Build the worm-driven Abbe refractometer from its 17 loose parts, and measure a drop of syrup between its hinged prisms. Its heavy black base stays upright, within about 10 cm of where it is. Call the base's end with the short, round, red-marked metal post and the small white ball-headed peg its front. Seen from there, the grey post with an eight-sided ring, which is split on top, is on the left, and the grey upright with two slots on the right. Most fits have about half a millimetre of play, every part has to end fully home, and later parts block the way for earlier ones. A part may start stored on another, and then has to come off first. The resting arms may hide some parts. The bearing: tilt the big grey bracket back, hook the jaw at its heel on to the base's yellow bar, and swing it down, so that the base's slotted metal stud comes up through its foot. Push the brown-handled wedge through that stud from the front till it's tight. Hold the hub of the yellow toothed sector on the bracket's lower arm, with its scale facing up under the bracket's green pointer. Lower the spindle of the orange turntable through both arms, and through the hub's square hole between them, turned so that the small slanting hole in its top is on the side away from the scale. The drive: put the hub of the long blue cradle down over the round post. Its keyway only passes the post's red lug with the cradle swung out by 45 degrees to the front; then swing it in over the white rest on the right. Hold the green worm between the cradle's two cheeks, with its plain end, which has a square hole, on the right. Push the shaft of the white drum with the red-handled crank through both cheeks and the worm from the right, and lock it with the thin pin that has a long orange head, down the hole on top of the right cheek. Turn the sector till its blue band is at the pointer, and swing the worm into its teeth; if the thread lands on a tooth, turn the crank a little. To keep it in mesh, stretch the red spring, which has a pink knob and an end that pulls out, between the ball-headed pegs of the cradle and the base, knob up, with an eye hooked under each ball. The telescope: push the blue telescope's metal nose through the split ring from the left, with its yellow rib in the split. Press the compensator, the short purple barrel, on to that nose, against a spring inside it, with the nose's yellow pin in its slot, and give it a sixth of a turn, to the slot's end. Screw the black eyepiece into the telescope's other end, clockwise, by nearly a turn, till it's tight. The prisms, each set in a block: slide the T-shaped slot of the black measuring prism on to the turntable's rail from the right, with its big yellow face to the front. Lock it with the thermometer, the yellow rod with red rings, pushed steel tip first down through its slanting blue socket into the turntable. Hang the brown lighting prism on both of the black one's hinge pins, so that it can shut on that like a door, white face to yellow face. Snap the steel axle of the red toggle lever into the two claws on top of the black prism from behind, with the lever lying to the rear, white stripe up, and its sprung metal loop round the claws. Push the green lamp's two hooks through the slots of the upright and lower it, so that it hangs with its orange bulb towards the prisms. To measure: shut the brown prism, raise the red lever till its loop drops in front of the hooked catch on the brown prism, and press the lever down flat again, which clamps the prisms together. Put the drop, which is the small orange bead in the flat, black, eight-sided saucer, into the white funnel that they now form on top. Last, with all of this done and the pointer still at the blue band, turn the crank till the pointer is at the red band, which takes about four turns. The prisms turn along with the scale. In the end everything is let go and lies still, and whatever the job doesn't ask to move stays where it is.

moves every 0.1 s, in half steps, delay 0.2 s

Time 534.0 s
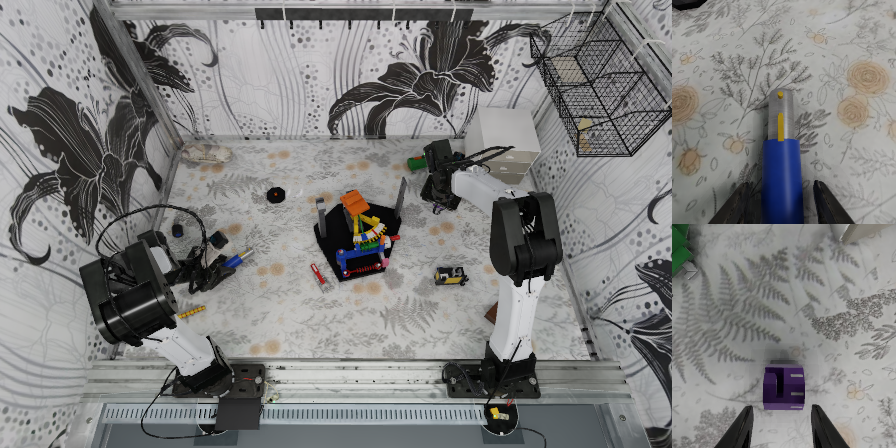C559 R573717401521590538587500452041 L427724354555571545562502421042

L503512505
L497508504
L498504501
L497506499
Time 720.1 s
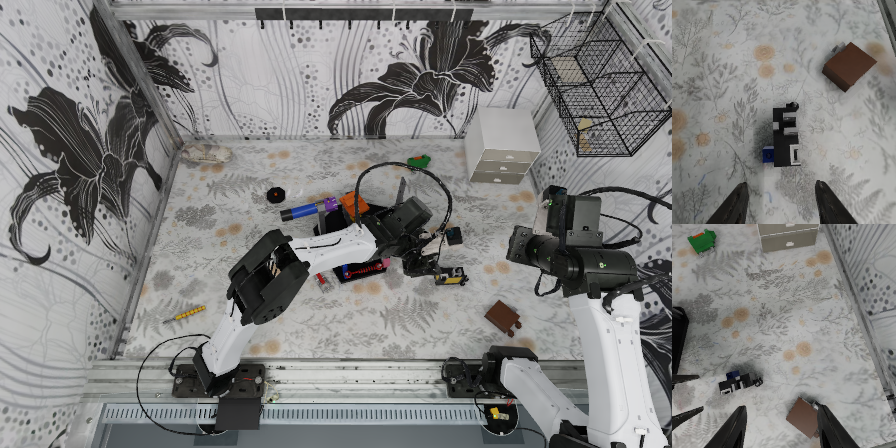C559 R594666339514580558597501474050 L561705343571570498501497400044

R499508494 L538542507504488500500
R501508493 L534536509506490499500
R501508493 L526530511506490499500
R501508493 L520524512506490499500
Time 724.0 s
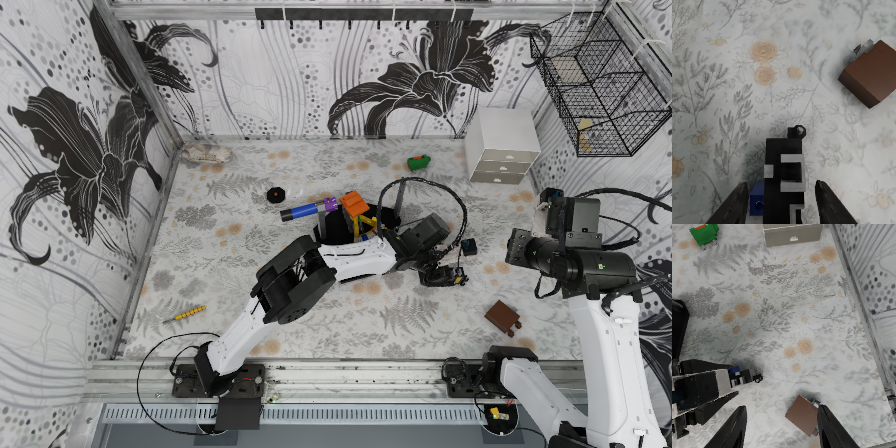C559 R594667338513581557597501476050 L571715344570571503505499400044

L513506500
L512508498
L512512500
L509510500
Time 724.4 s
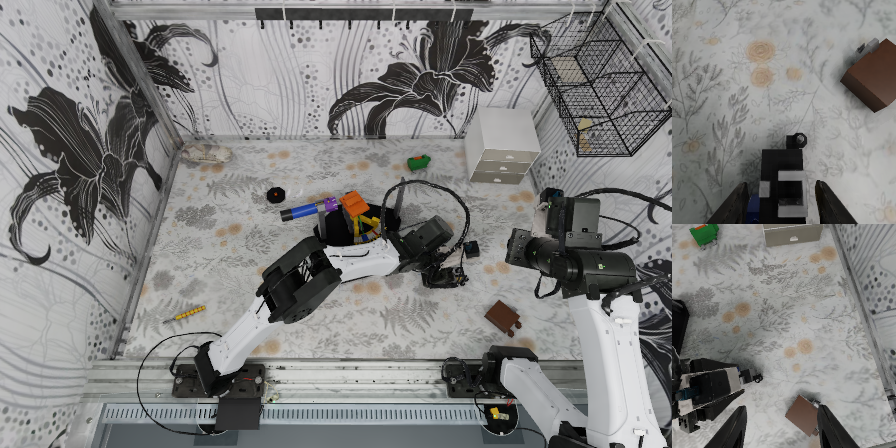C559 R594667338513581557597501476050 L573717344571571503505499400044

L504508500
L502504499
hold
hold
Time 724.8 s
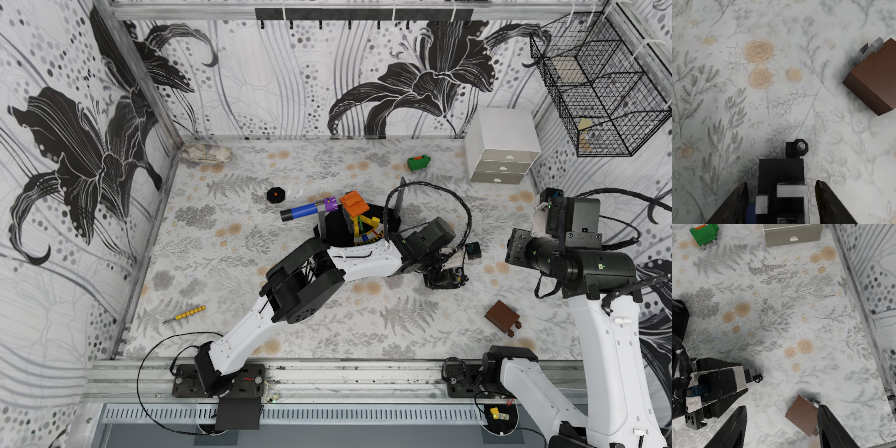C559 R594667338513581557597501476050 L574718344571571502505499400044

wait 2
L500502500500500500460
L500500500500500500460
L500500500500500500475
L500500500500500500475
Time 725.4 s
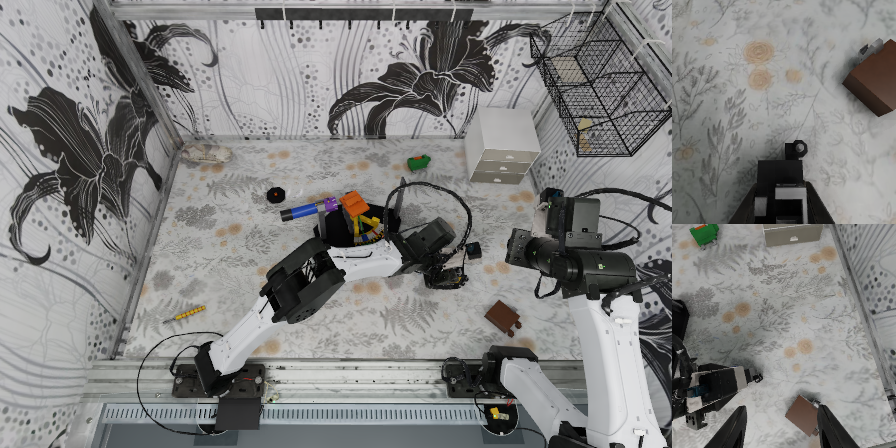C559 R594667338513581557597501476050 L574718344571571503505499400025

L500500500500500500474
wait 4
L500492500
L498484501
L498476501
L498468501
L499468503
L499470503
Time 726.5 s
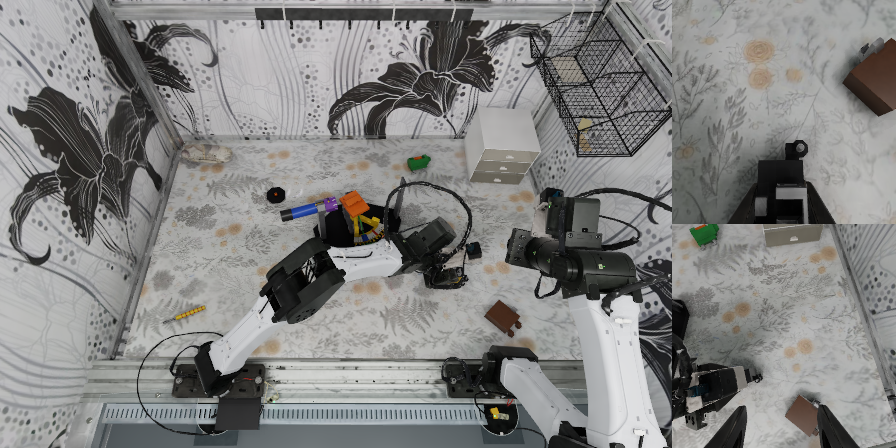C559 R594667338513581557597501476050 L574718344570571502505499400026

L499474503
L499474503
L501474502
L501472502
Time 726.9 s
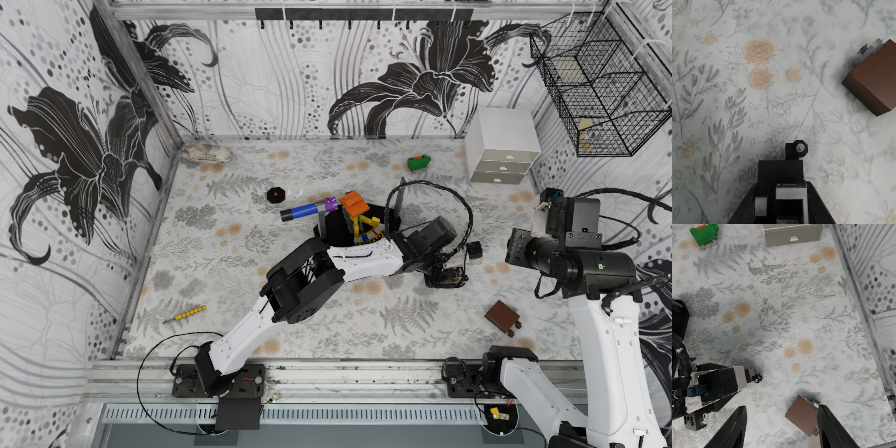C559 R594667338513581557597501476050 L574718343570572502505498400026

L502472504
L502472504
L502472504
L501474502
L499474503
L501474502
L501474502
L501474502
L500474504
L501474502
L501474502
L501474502
L501474502
L501474502
L501474502
L501474502
L503474501
L503474501
L503474501
L503474501
L503474501
L503474501
L503474501
L503474501
L503474501
L503474501
L503476501
L503476501
L503480501
L503486501
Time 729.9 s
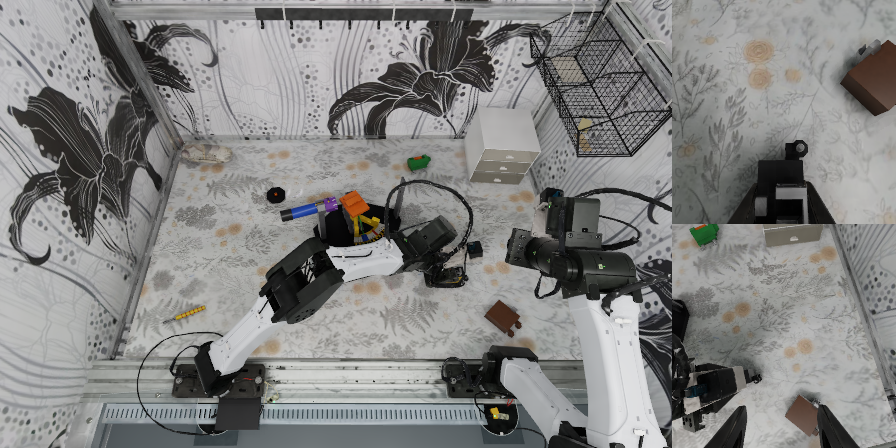C559 R594667338513581557597501476050 L574716343570572502505498400026

L502490499
L502492499
L500492500
L500492500
L500492500
L502492499
L502492499
L502492499
L500492500
L500492500
L502494499
L501496497
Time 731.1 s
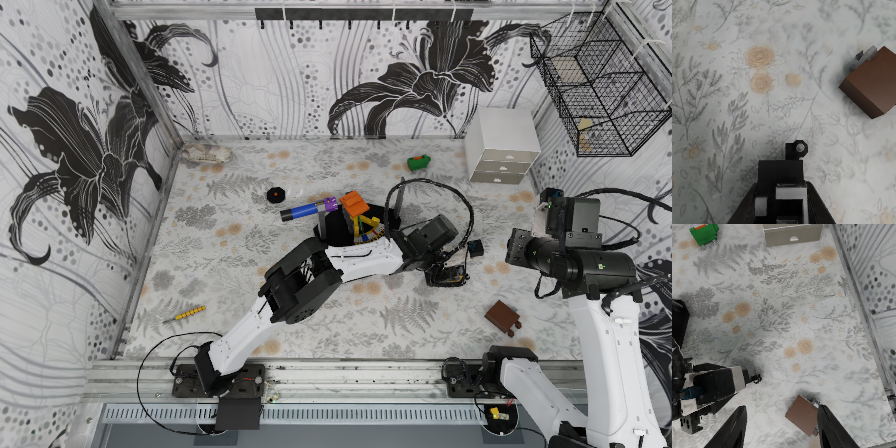C559 R594667338513581557597501476050 L574715343570571503505499400026

L501496497
hold
hold
hold
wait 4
